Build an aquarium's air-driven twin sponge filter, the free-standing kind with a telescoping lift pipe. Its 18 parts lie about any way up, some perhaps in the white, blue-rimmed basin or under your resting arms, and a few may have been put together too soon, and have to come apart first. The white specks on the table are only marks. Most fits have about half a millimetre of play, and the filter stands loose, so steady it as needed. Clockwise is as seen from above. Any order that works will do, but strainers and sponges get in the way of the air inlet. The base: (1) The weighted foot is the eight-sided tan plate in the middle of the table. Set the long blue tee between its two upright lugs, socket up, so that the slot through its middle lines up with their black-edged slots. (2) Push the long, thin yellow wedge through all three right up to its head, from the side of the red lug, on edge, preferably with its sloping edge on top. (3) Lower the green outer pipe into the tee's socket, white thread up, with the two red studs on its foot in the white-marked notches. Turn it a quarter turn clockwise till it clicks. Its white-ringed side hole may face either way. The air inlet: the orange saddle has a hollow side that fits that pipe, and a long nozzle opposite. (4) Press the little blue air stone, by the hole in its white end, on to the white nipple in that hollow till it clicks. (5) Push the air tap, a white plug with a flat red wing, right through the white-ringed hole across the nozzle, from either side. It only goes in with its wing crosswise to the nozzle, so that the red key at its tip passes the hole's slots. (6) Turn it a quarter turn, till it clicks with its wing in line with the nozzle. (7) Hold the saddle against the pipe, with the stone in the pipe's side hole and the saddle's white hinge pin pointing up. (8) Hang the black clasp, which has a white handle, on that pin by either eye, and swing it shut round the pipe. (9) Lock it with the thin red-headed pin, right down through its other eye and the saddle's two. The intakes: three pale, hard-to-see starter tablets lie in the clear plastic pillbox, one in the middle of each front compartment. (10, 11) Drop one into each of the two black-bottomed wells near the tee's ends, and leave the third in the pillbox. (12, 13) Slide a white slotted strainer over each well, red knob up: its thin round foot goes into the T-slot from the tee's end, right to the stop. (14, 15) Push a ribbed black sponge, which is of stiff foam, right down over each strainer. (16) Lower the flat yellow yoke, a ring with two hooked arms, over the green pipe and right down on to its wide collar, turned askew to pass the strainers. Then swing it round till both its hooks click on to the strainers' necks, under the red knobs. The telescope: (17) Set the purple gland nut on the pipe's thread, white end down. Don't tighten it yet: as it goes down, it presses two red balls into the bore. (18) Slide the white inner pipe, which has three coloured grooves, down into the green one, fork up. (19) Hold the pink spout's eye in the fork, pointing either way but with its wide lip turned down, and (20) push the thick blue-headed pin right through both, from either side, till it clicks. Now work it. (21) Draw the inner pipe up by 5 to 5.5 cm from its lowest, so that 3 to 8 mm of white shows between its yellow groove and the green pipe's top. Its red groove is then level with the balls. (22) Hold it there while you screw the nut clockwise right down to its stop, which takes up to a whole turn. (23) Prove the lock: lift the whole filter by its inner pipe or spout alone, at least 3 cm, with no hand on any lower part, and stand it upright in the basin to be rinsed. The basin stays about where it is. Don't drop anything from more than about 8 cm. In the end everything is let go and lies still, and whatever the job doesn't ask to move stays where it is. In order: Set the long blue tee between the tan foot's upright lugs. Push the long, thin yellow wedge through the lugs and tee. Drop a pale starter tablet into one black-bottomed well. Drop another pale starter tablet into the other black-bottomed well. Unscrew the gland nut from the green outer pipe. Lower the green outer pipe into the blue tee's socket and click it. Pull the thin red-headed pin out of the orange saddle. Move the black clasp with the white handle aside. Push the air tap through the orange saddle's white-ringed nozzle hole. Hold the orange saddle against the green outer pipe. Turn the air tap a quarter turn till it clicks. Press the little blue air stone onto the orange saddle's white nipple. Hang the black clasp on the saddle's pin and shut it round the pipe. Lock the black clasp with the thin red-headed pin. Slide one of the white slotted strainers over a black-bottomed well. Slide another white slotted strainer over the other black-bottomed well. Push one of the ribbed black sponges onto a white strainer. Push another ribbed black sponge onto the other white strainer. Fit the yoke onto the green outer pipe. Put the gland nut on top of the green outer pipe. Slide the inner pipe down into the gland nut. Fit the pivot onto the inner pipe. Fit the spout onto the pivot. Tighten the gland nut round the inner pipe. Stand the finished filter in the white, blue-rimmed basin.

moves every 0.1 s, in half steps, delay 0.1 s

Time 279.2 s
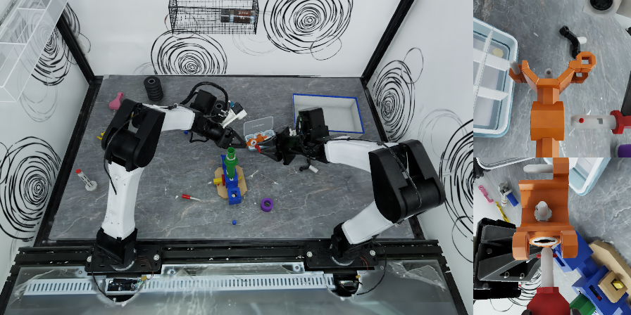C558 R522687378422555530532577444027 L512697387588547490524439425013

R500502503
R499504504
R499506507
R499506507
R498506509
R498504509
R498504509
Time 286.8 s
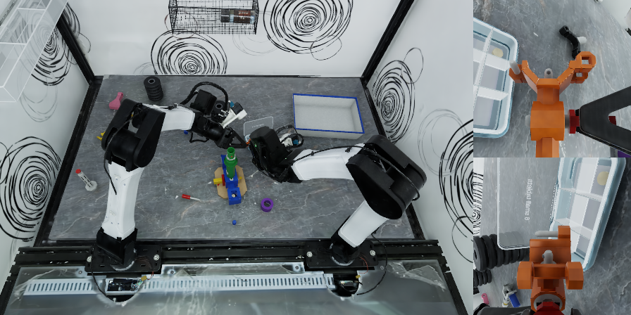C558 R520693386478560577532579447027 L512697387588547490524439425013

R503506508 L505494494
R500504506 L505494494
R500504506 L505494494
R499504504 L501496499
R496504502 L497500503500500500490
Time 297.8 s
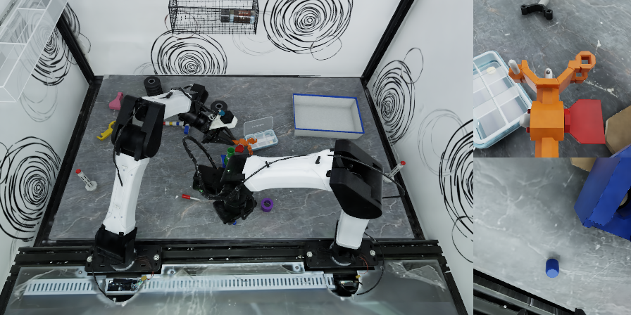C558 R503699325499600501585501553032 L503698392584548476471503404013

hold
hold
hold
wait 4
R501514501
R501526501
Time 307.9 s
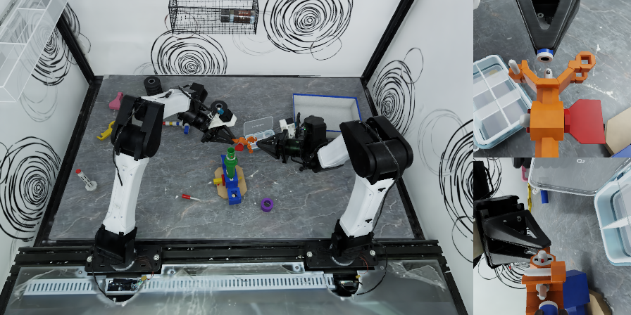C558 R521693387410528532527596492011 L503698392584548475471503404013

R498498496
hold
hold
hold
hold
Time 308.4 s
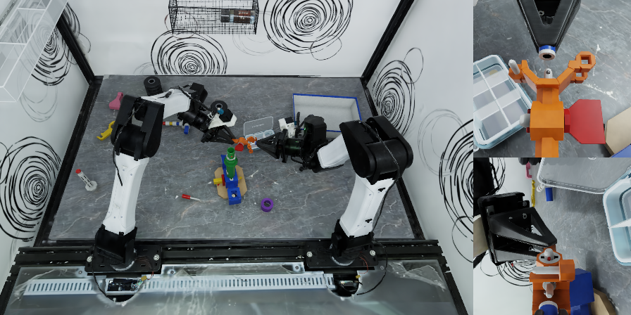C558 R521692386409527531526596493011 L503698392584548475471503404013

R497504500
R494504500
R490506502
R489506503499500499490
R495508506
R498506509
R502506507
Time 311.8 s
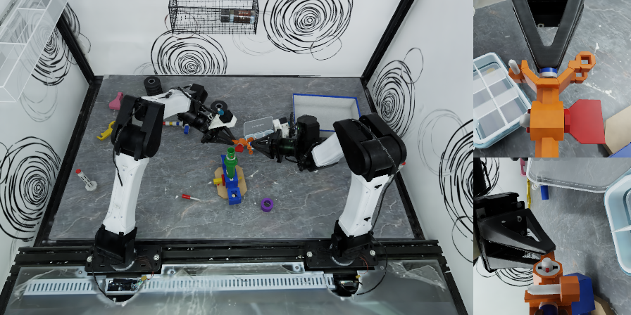C558 R516694387409529529528596491011 L503698392584548475471502404013

R492496503 L513484498501502493490
R493494505 L513484498501502493490
R496494504 L510486498501502496490
R499494504 L506488503
R500494506504502501490 L502492504503500497490
R502494507 L496494507501498499490
R503494508 L496494507
R502494507 L499494504
R502494507 L500494503
R502494507 L500494503
R502494507 L502494504
R502494507 L500494503
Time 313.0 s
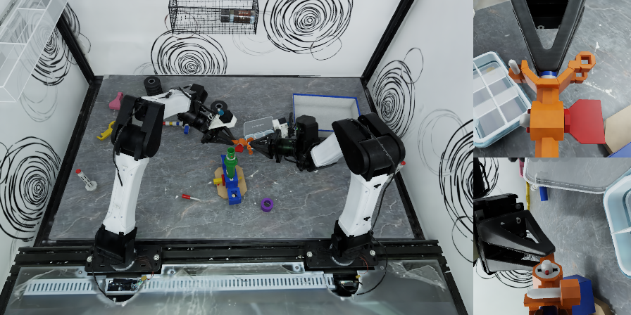C558 R516695387409529530528596491011 L503699392584548475471502404013

R503494505 L501494501
R503494505 L501494501
R502494504 L501496501
R502494504 L501496501
R500494503 L500496500
R500496503 L500496500
R499496501 L500496500
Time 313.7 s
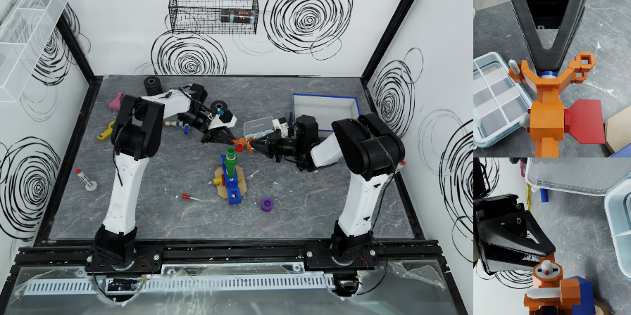C558 R516695388409529530528596491011 L503699392584548476471503404013

R499496501
hold
hold
R500498500500500500514
R500498500500500500514
R500498500500500500512
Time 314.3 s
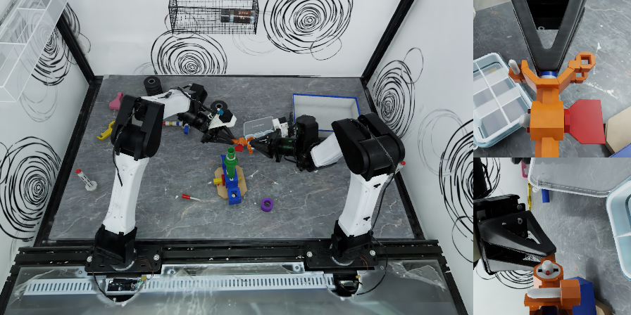C558 R516693388409528531527596493024 L503698392584548476471502404013

R501504496
R503508494
R503508494
R515506489
R526504486
R532500483
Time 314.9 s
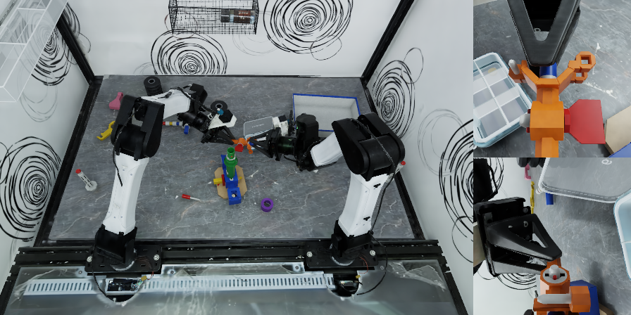C558 R517694389409528531527596492024 L503698392584548475471502404013

R524498482
R516492479
R514492478
R517494478
R519492479
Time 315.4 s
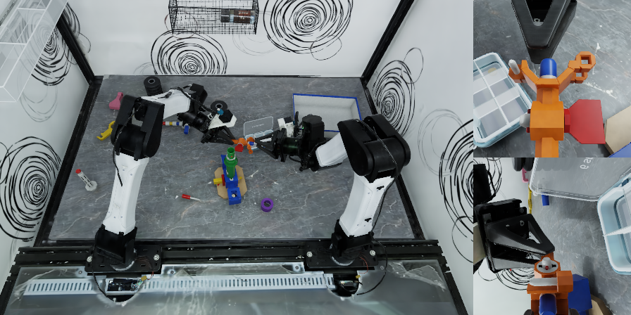C558 R521693388410528532527596491024 L503698392584548475471502404013

R519494479
R517494478
R510496480
R506498481
R500498482
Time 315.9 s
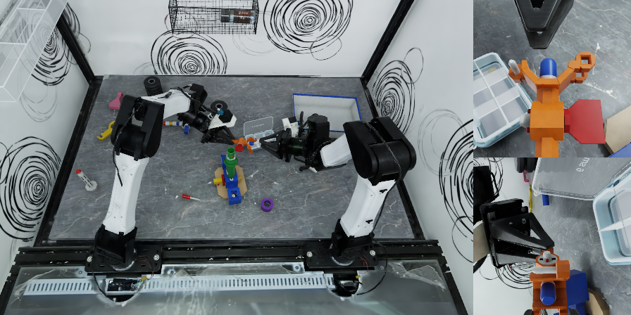C558 R523692387410528532527596491024 L503698392584548475471502404013

R502498483
R502498483
R501498484
R501498487
R501498493
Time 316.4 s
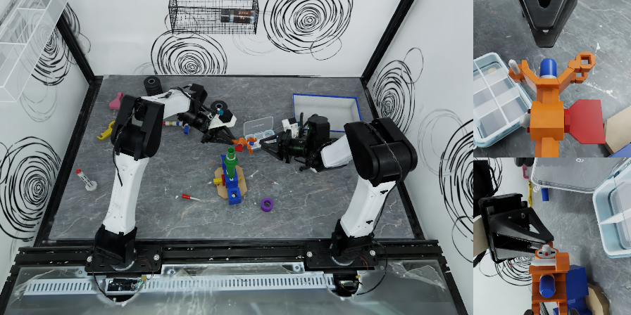C558 R523692386409528531527596492024 L503698392584548475471502404013

hold
hold
hold
hold
R508506500507502493500 L475492501499498504490
R518510498512504487500 L446488500495496509490
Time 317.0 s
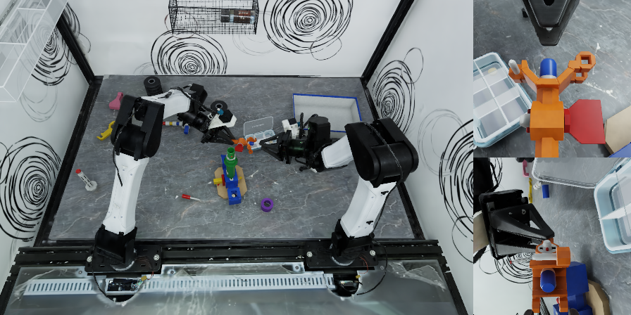C558 R524692385409529530528596492024 L502698392584548475471501404013

R524512497520504480500 L421480501498492511490
R527514497526506477500 L404474505502490513490
R525516499527504476500 L406474499506490514490
R525516499527504476500 L411484479505490515490
R527516503528502474500 L412496464501488517490
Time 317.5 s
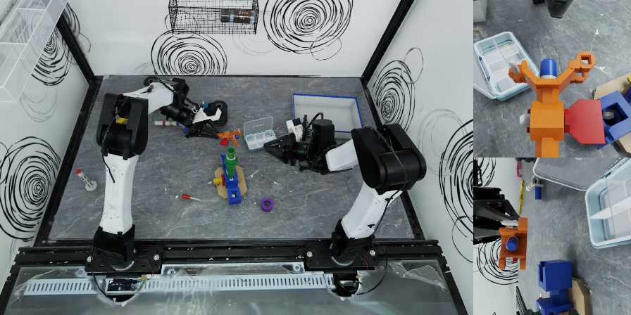C558 R528693383412534535538592506024 L486692394583553483479502402013

R526514501528502474500 L416500459501488517490
R527514500528500472500 L418500456504484517490
R527516497528500472500 L421500453505480518490
R527516497527500473500 L431504451507480517490
R528518496525498472500 L445506448508474518490
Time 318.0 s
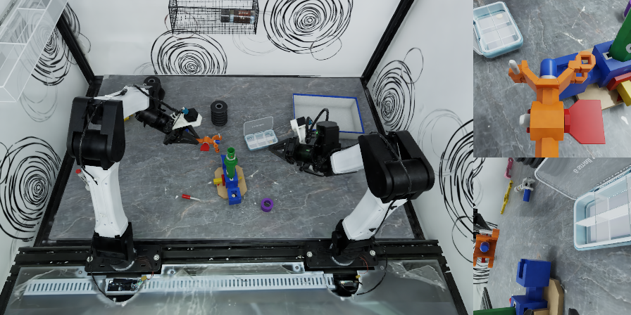C558 R533693382417539540550584523024 L471690384579561493490502401013

R528518496527496470500 L454512440508470518490
R527514497525496472500 L464514441505470515490
R527516497525496472500 L484516446505470512490
R527518494524496473500 L504522447502472510490
R527518494523494472500 L517526440498472509490
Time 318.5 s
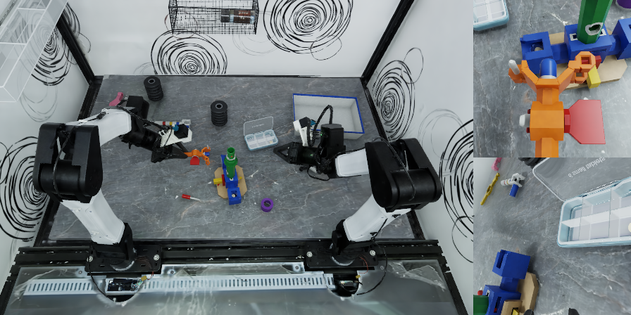C558 R537694381422544544560570538024 L465689369574567508506505400013

R531518493524494470500 L535526443495476506490
R532516494527492470500 L546526452496478504490
R528516493523492472500 L541526469495480503490
R532518491524490470505 L539522487495482503490
R535518488527486467505 L537518504496484502490
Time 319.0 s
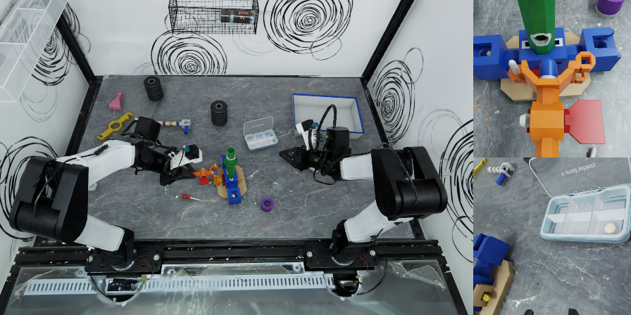C558 R542695380426547547567555550025 L473692356572569510513501401013

R543520485531484463500 L525514511499488501490
R543522482532482461500 L513512512501490501490
R546524479532478461500 L501512514501492501490
R548526476531476463500 L498514511503494503490
R552526469528474466500 L496514507
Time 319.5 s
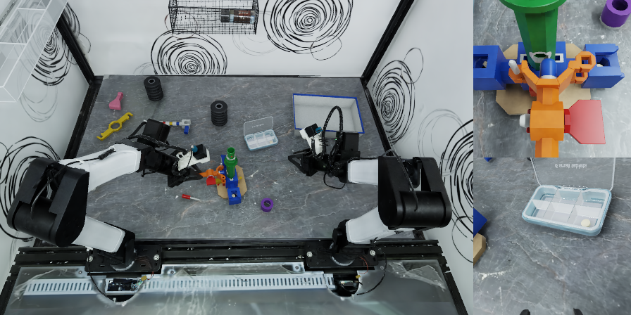C558 R552696378432552551570525567029 L478692356572569512517500402013

R552526458527470470500 L497514506
R557526454519474479500 L496512504
R564524455512480487500 L499508504
R561522458508484494500 L500506503
R550518465504486498500 L500506500
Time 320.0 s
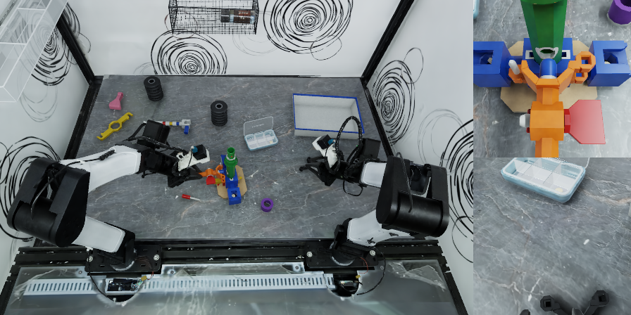C558 R567700372437555554567504574029 L477694357571569515519502402013

R540514474501486501500 L499506499
R529508480501488501500 L500504497
R522506482500490503500 L500504497
R509504484497492506500
R506504487496492507500
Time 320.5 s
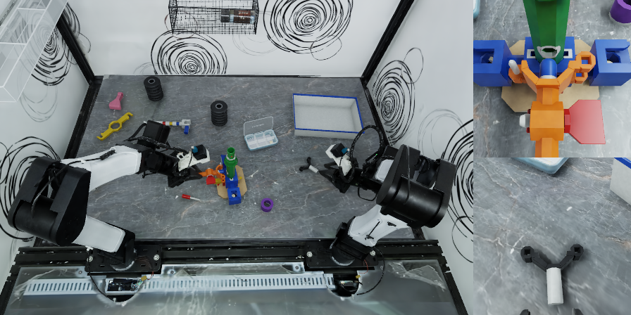C558 R576702369437556554564498576029 L477694357570569515519502402013

R507504490495494509500
R508504491495496509500
R508504491495498509500
R505504491495498509500
R507502493495498509500
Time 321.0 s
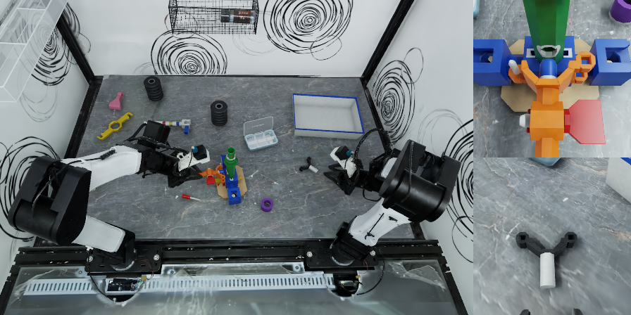C558 R579702368437556554563495577029 L477694357570569515519501402013

R501502493493498510500
R497500495493498510500
R491500495492498512500
R491500495492500512500
R493500496491500513500
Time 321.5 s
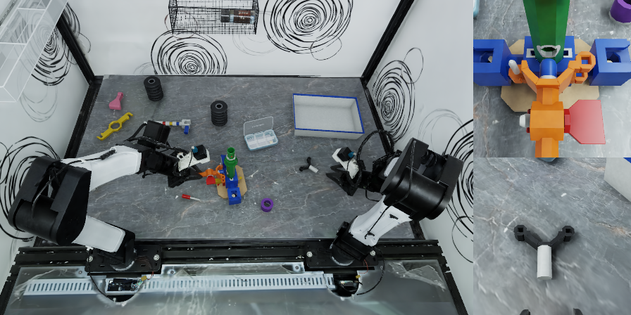C558 R581703368437556554562494578029 L477694357570569515519501402013

R493500496491500513500
R493500496493500510500
R494500497495500506500
R496500499
hold
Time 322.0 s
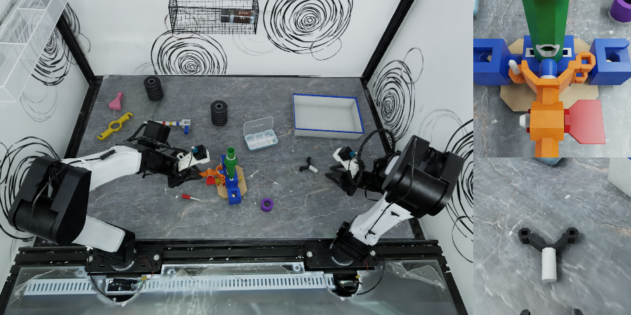C558 R580703368435555552562499578029 L477694357570570515519501402013

hold
hold
R493506505
R488510508
R480520517
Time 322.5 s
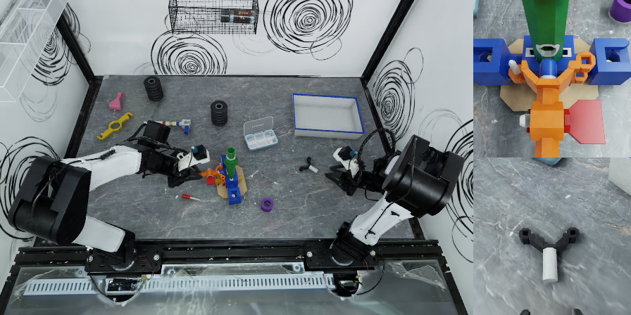C558 R580703368435555552562500578029 L477694357570570515519501402013

R473530518
R478528515
R484526518503502497500
R490522520504502496500
R488524516
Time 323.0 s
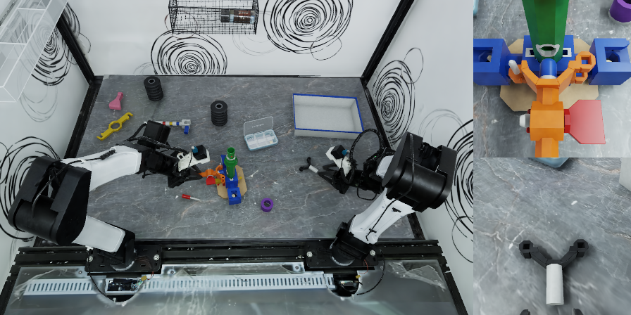C558 R574706371433554551561502579029 L477694357570570515519501402013

R491522513
R492520512503502494500
R493520510501502493500
R493520510501502493500
R495522509501504493500
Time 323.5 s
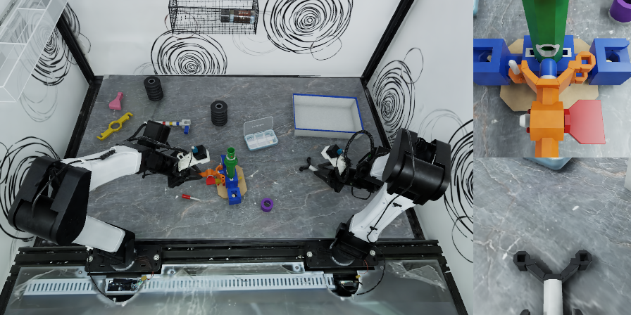C558 R572708373432553551561502579029 L477694357570570515519501402013

R496520507500504494500
R499518504500504494500
R502512504501502493500
R503510500501502493500
R501512499500502492500
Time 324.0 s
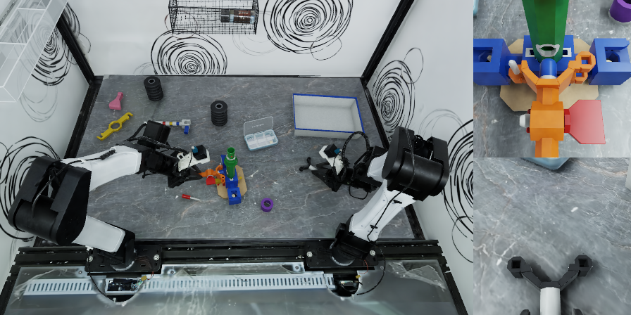C558 R571710375432552552562502579029 L477694357570570515519501402013

R501510499500502492500
R501510499500502492500
R503508497501502493500
R504504501
hold
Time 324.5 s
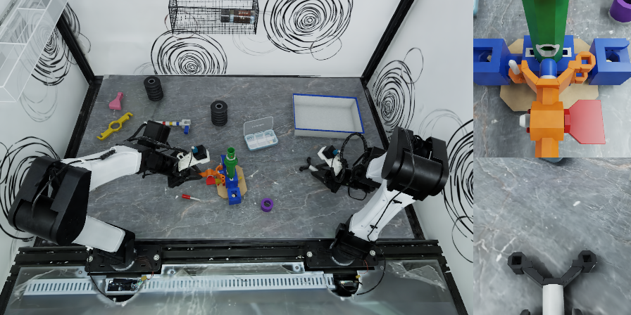C558 R571711374434554552562501578029 L477694357570570515519501402013

hold
hold
hold
R500500500500500500477
R500500500500500500477
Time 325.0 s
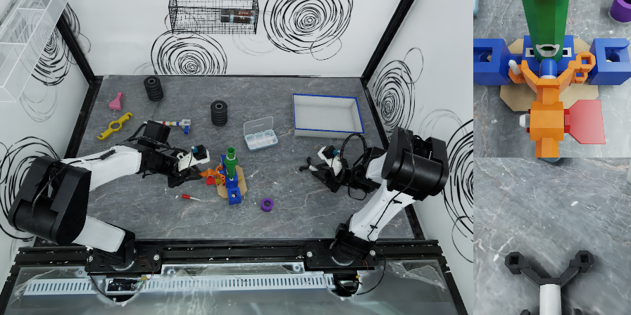C558 R571711374434554552562500578017 L477694357570570515519501402013

R501500499500500500489
R501500499500500500495
R500500500500500500495
R500500500500500500495
hold
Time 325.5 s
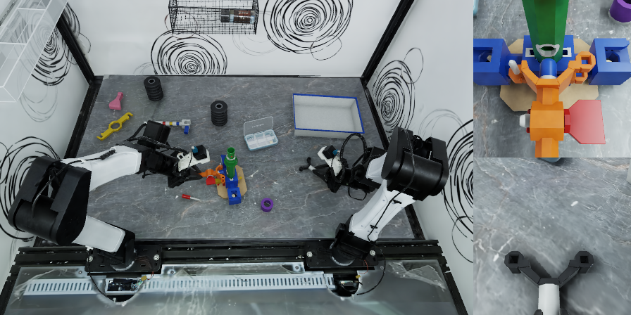C558 R571711374434554552562500578012 L477694357570570515519501402013

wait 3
R497486492493500502490
R493474481488500505490
R483454480488490505490
R476438484489482506490
R458440490493468505490
R441448488495456503490
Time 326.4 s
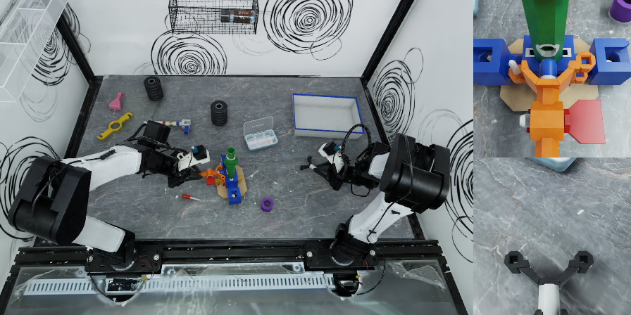C558 R570705373433557548560503580012 L477694357570570515519501402013

R425458481495448503490
R421462480496446504490
R417468479495446506490
R415472478492448506490
R414472479492448506490
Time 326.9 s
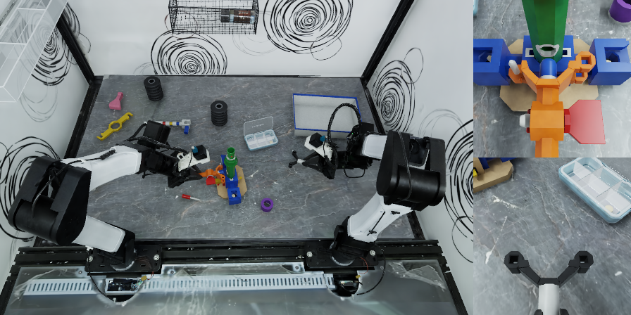C558 R555697373422559521527500596012 L477694357570569515519501402013

R414470479493448507490
R414472479490448508490
R414472476490450508490
R414472476489450509490
R414472474489450509490
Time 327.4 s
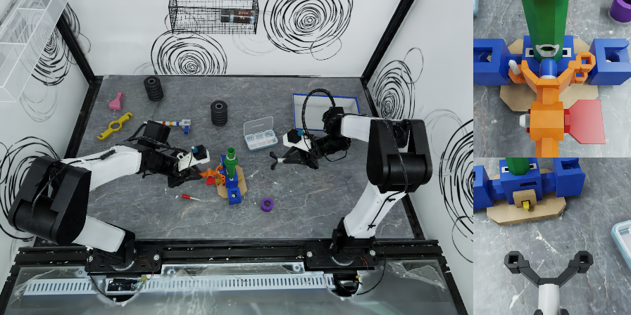C558 R537692371420560493492500600012 L477694357570569515519501402013

R412474478489450509490
R415474478489452509490
R442480480489466509490
R451482480488470508490
R456484480486474509490
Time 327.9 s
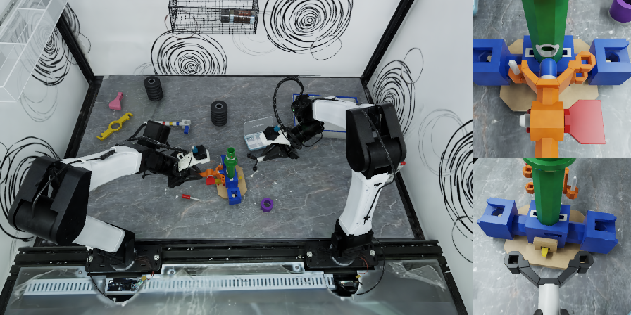C558 R523689370424559472464499593012 L477694357570569515519501402013

R451484486488474508490
R455486481488476508490
R462486482488482508490
R471488485486486506490
R475490486486488506490
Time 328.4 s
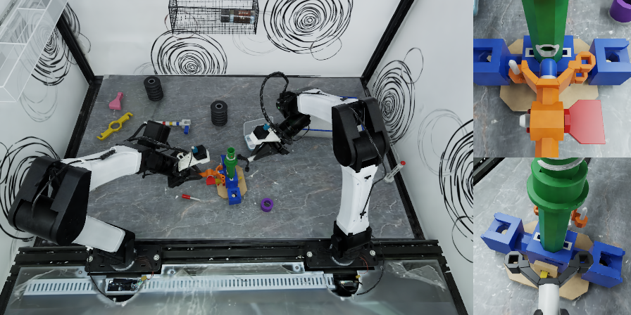C558 R515687369429558460449497586012 L477694357570569515519501402013

R475490486486488506490
R477492487486490506490
R477490487486490506490
R477492487486492506490
R482492487486494504490
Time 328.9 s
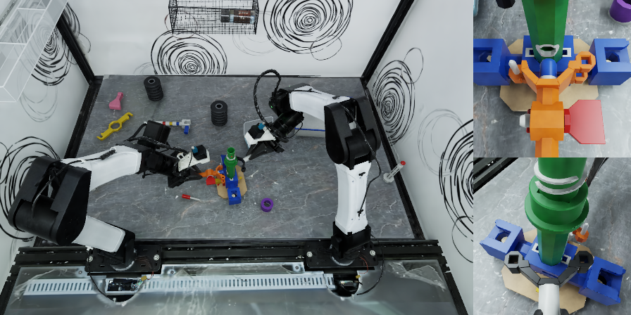C558 R511687369431557455443496582012 L477694357570569515519501402013

R487492488486498504490
R492492490486500504490
R494494492486500504490
R494494492486500504490
R493496493486502504490
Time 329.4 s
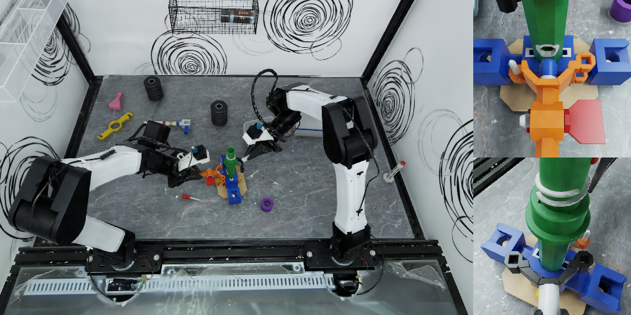C558 R511686368432557453442497581012 L477694357570569515519501402013

R494496492488502505490
R494494495492502503490
R496494496
R496496499
hold
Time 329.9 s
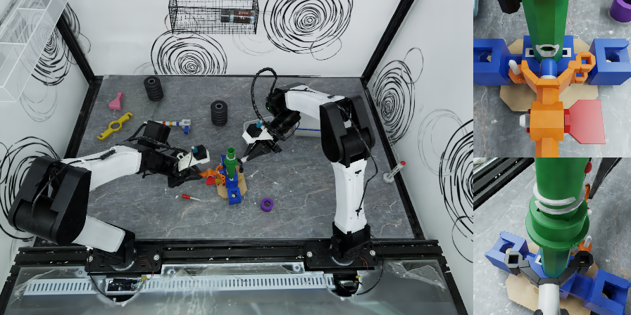C558 R510686367431553451442500582012 L477694357570569515519501402013

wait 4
L504500501
L506500503
L507500504
L512500505501500499490
L510498507
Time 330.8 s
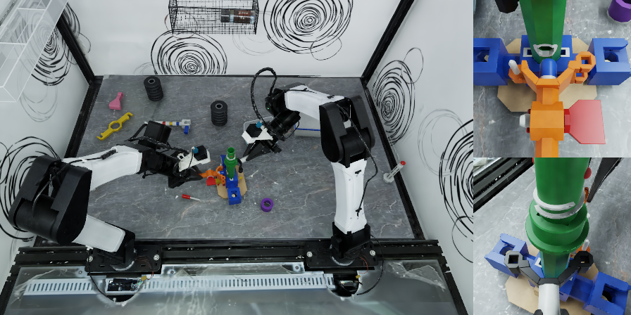C558 R510686367431553451442500582012 L478695356570570513519500402013

L506496508
L503496508
L503496508
L503496508
L505496507
L503496505
L503496505
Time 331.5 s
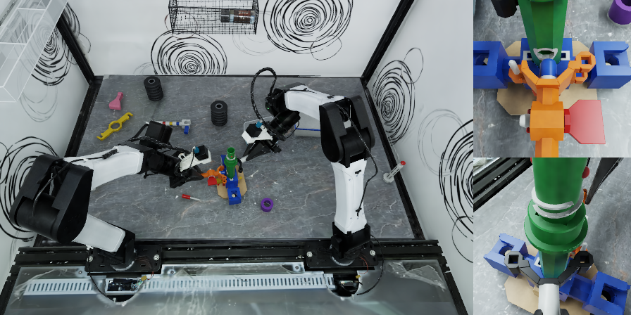C558 R510686367431553451442500582012 L478695357571569514519500402013

L502498504
L500498503
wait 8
L501498501
L503498503
L504498501
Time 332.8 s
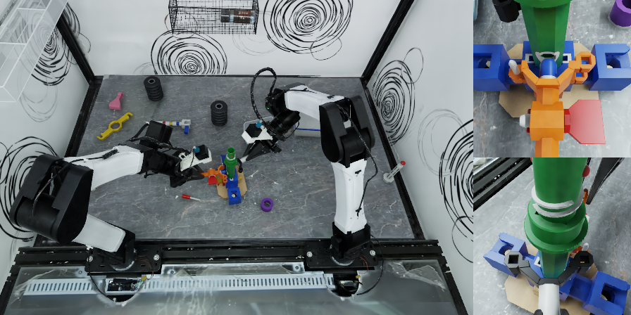C558 R510686367431553451442500582012 L479694357571569514519501402013

L506500503
L506502503
L506502505
L506502505
L509500505
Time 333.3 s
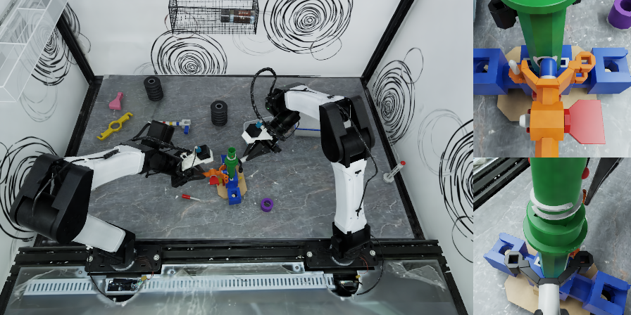C558 R510686367431553451442500582012 L480694357571569514519500402013

L510500507
L512498508
L510498507
L507498507
L505498507
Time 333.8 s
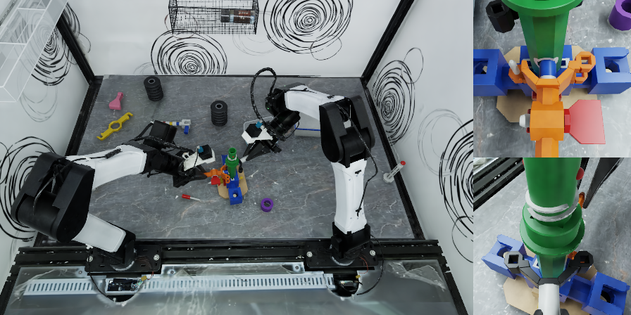C558 R510686367431553451442500582012 L481694357571569514519501402013

L503498505
L502500504
hold
hold
hold
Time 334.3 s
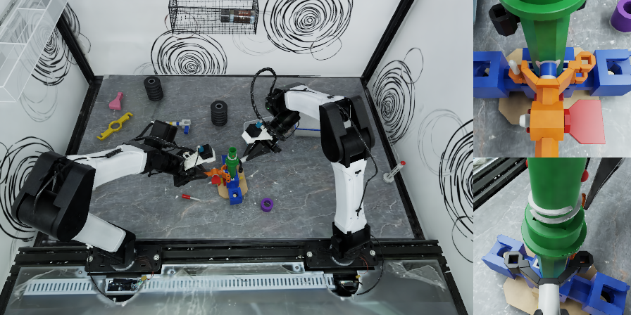C558 R510686367431553451442500582012 L481694358571569514519501402013

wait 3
L503500500
L503500500499498501490
L506496500
L506496500500500500490
L504496501
L501496501
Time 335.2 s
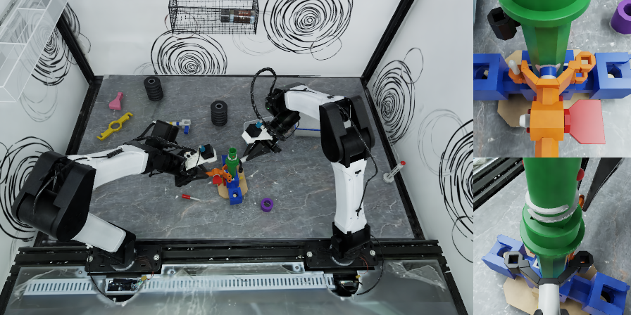C558 R510686367431553451442500582012 L482694358571569514519501402013

L499498501
L496500502499498501490
L496500502
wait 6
L504500498
L511500499
L514500502501500499490
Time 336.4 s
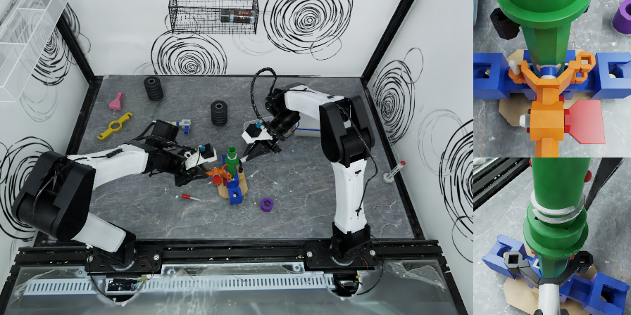C558 R510686367431553451442500582012 L482694358570570515520500402013

L517500502
L517498505501502496490
L520494505503502494490
L514494505503502494490
L511494502504502496490
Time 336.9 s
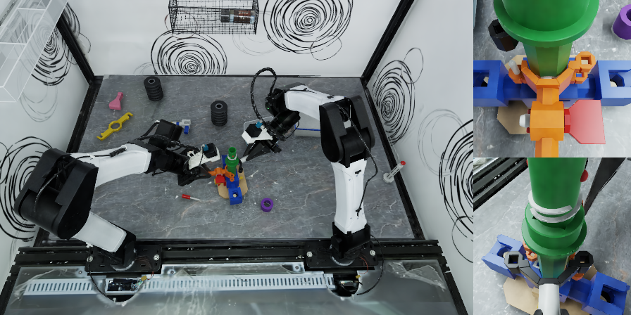C558 R510686367431553451442500582012 L484694358570570514520500402013

L506496503
L502500504501500499490
hold
hold
hold
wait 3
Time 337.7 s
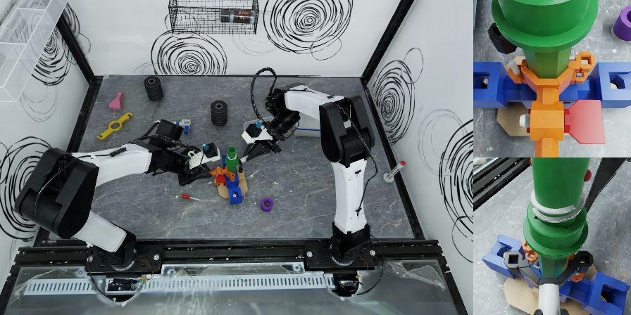C558 R510686367431553451442500582012 L484694359570570514520500402013

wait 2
R497504500
R497508500499498499490
R494514500
R492518500497498497490
R493518502
R496516504
R496512504
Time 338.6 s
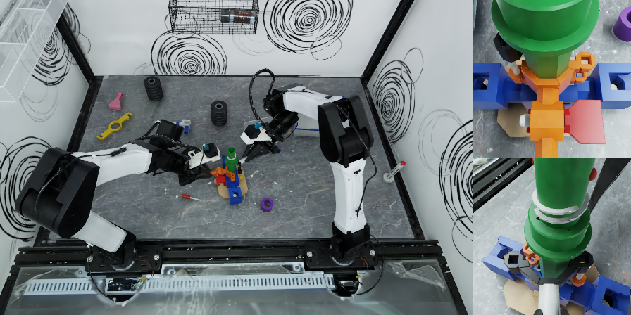C558 R509687367432553450441501581012 L484694359571569514520500402013

R496510504
R496510504
R496510504
R497510503
R500506503
